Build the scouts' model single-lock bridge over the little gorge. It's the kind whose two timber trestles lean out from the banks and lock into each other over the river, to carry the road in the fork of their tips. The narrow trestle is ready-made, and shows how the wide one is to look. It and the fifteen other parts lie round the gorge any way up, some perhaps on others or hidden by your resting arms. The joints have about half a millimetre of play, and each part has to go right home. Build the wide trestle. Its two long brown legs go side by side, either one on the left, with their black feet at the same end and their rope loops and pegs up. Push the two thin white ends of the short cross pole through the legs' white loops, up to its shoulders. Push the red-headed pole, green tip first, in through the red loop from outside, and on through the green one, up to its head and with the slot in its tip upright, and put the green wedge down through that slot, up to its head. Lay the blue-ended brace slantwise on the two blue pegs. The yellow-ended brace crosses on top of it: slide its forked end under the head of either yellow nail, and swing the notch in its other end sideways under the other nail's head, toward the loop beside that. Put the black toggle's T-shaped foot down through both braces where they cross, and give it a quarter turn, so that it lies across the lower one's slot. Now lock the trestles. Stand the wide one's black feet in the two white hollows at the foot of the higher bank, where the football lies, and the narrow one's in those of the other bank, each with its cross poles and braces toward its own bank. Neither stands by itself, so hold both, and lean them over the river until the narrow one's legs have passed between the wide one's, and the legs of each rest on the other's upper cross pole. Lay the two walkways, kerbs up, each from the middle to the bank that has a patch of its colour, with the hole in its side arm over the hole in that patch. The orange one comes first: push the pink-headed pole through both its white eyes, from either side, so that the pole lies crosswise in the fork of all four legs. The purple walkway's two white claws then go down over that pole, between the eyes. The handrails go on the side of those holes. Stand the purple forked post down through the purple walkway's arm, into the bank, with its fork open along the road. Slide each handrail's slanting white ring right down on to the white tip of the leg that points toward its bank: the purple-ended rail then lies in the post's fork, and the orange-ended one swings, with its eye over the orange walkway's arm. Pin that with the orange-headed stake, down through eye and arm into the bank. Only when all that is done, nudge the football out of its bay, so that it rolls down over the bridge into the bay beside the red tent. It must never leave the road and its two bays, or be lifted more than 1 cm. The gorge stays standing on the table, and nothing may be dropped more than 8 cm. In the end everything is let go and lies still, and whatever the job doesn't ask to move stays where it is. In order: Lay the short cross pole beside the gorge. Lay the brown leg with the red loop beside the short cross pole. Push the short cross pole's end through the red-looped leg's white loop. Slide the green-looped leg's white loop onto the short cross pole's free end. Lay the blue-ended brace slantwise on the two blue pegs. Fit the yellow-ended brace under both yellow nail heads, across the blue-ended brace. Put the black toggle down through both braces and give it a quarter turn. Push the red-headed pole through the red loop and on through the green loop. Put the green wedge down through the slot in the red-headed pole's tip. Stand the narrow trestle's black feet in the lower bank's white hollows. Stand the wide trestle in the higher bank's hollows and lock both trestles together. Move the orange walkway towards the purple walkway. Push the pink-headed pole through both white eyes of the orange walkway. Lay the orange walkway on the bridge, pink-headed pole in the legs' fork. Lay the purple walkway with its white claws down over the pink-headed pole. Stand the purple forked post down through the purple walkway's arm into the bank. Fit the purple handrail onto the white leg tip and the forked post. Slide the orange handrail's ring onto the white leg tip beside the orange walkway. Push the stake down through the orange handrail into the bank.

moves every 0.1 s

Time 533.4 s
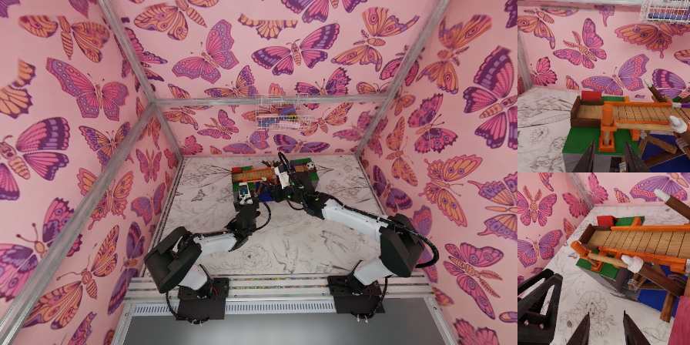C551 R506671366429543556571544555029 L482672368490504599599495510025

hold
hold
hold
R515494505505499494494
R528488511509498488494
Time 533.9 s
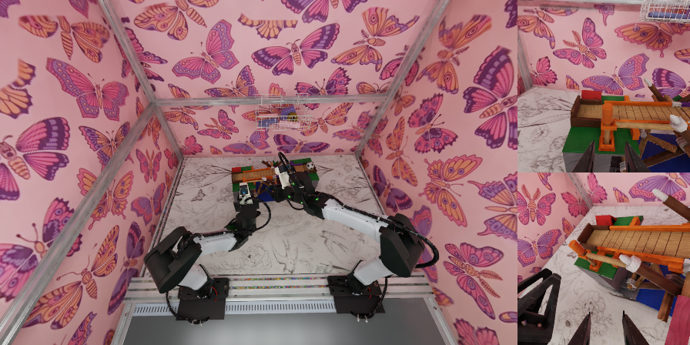C551 R508672367431545557572542555026 L482672368490504599599496510025

R545485515514494478490
R551477514518489472494
R552476514520483467490
R551483513519479463493
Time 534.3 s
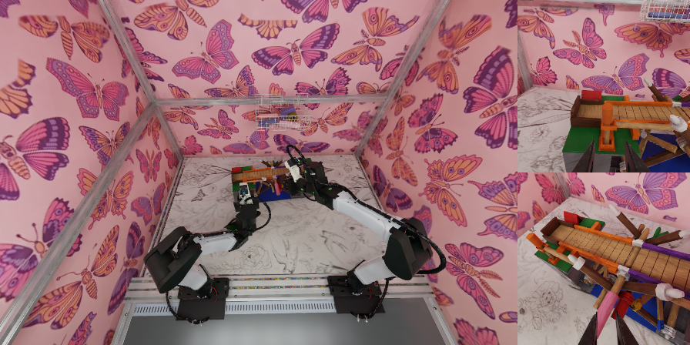C551 R526668376441553561577514562014 L482672368490504599599496510025

R552490512516475461493
R552493510514472460500
R552496512512470460500
R551501513510468461500
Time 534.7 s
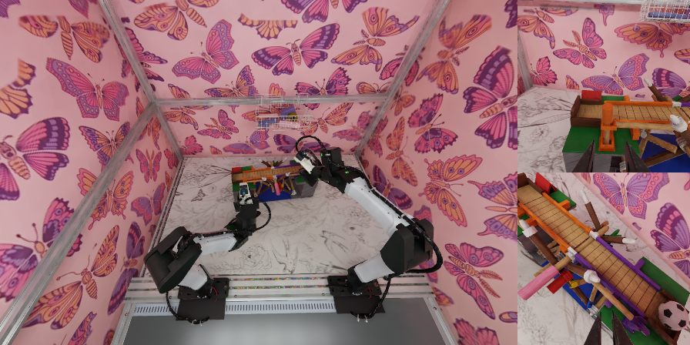C551 R545663384452563561562475574009 L482672368490504599599496510025

R552506516507465462500
R553508519506463463500
R550512523505463467500
R545517523504463471500
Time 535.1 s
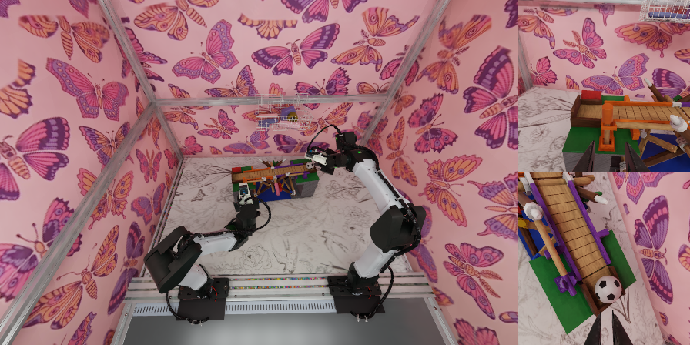C551 R565663396462574555527451583009 L482672368490504599599496510025

R533521521502467478500
R523522520501472484500
R511519514500478490500
R505515510500482494500
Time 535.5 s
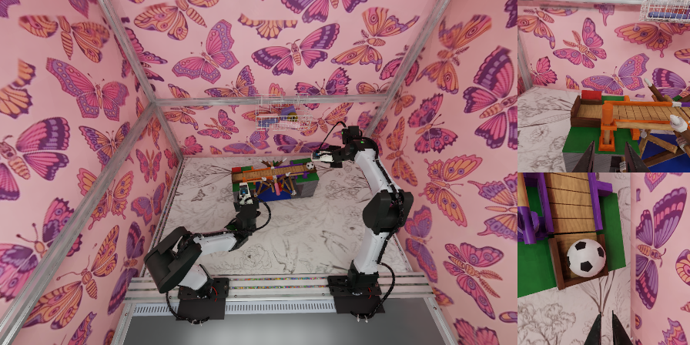C551 R575670406464579549499447585009 L482672368490504599599496510025

R499508503499488497500
R497503498499491499500
R495500495498494501500
R495500494498496502500
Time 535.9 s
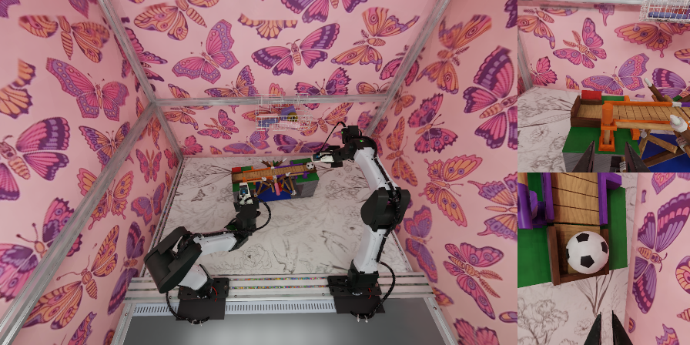C551 R576671407464580548491446584009 L482672368490504599599496510025

R495500495497497503500
R495500495497497503500
R496500496498497502500
R497502497498498502500
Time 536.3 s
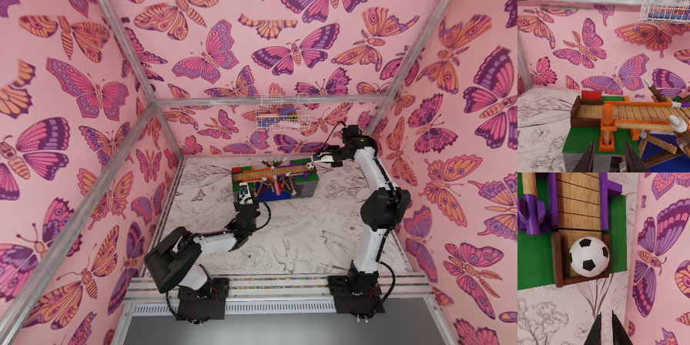C551 R574670407462580546490446584009 L482672368490504599599495510025

R499503498
R500503499
hold
hold
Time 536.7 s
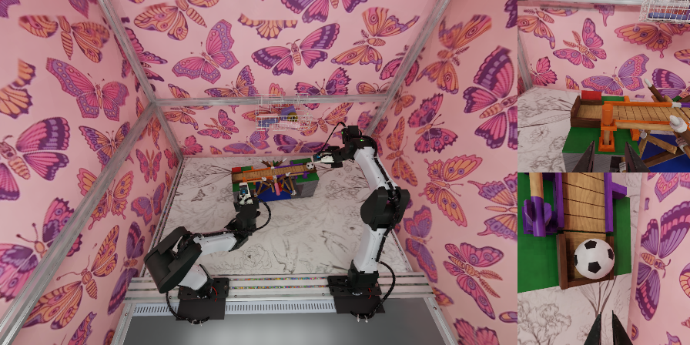C551 R574671406460580545490448585009 L482672368490504599599495510025

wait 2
R494505498
R487512496500499500500
R485516496
R484512496
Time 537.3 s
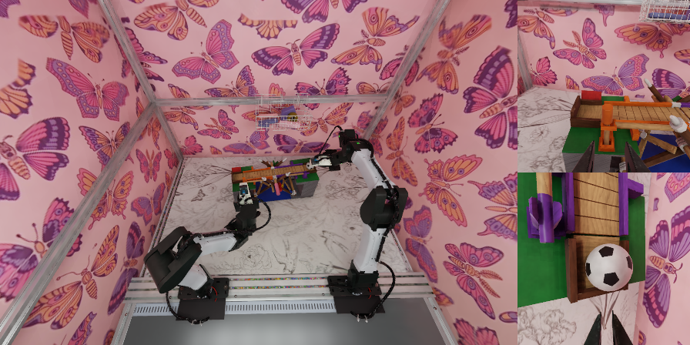C551 R572677405460582542489451586009 L482672368490504599599495510025

R484500499504501500500
R485493500504502499500
R484490499504503499500
R482491498503503499500
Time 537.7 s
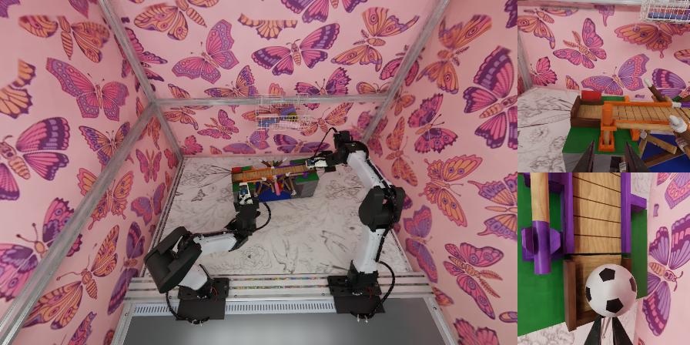C551 R568678406459581543489449585009 L482672368490504599599495510025

R481493496502503499500
R481494495502503499500
R484490496503503499500
R486483499504504499500
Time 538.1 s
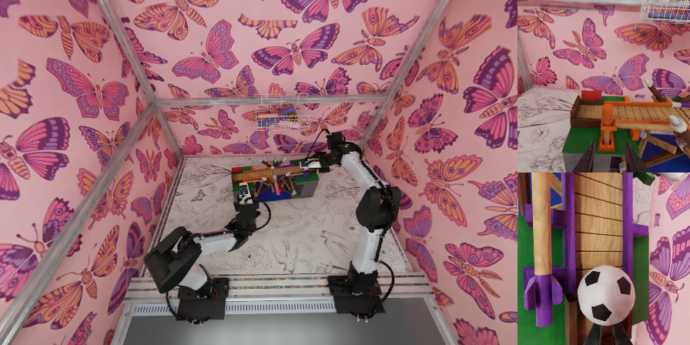C551 R561679405459581542488450586009 L482672368490504599599495510025

R500476501504505499500
R513470503503505499500
R517460502503504499500
R518458499502503498500
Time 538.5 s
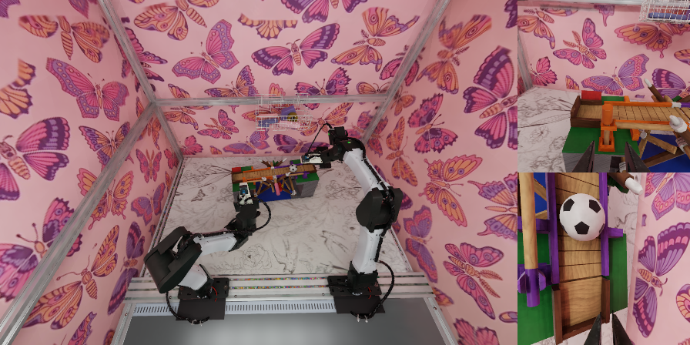C551 R562669407459578547490445583009 L482672368490504599599495510025

R512477495
R505497493496501498500
R502511493494501498500
R501510496496501498500
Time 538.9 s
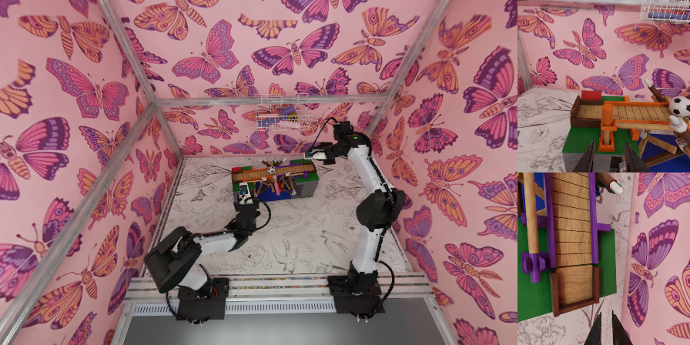C551 R564665406460579546491446584009 L482672368490504599599495510025

R501506498
R501504499
R501504499
R502504499
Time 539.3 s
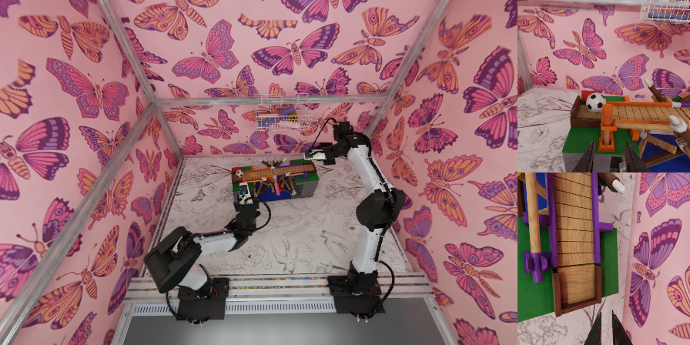C551 R564665405460579546490447584009 L482672368490504599599495510025

R502504499
R501503499
R500500500
R500498501
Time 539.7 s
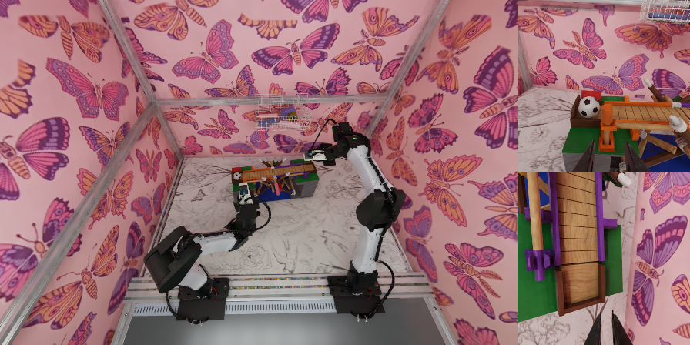C551 R565667405462581545490448585009 L482672368490504599599495510025

R500497501
R500497501
R500497501
R500497501
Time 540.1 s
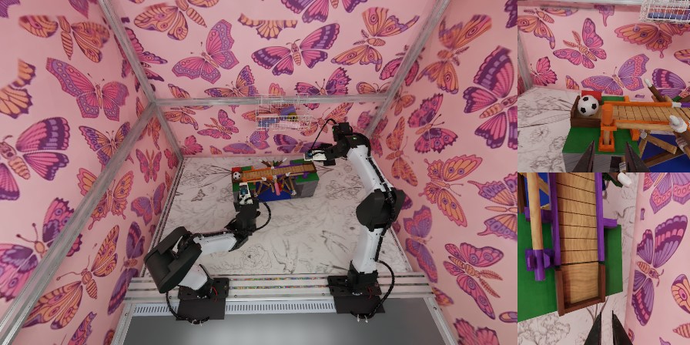C551 R565667405462581545490448585009 L482672368490504599599495510025

R499497500
R499497500
R500497501
R507487495501500501518
